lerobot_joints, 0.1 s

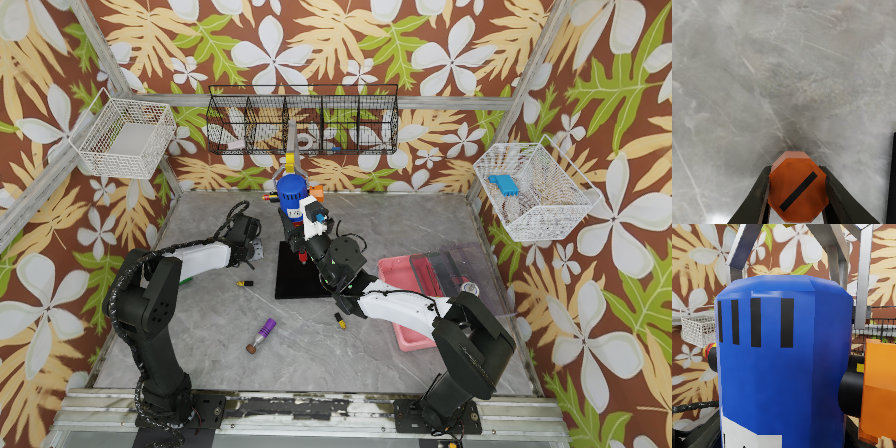R joints 49 90 56 52 13 -4, 354 37 352, 79 55 28, 57 -82 0, 62. L joints -17 108 65 -13 -16 -27, 445 222 39, 58 12 -81, 24 -97 3, 36. Camera -127 -66 871, 64 1 -77, 2 -100 0
{"right_j1.pos": 48.8, "right_j2.pos": 90.4, "right_j3.pos": 56.1, "right_j4.pos": 52.3, "right_j5.pos": 13.1, "right_j6.pos": -4.3, "right_grip.pos": 66, "left_j1.pos": -16.5, "left_j2.pos": 108.1, "left_j3.pos": 64.6, "left_j4.pos": -13.2, "left_j5.pos": -16.4, "left_j6.pos": -26.5, "left_grip.pos": 38}

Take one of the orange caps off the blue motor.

{"right_j1.pos": 48.8, "right_j2.pos": 90.4, "right_j3.pos": 56.1, "right_j4.pos": 52.3, "right_j5.pos": 13.1, "right_j6.pos": -4.3, "right_grip.pos": 53, "left_j1.pos": -16.8, "left_j2.pos": 110.1, "left_j3.pos": 63.3, "left_j4.pos": -11.6, "left_j5.pos": -17.8, "left_j6.pos": -27.3, "left_grip.pos": 25}
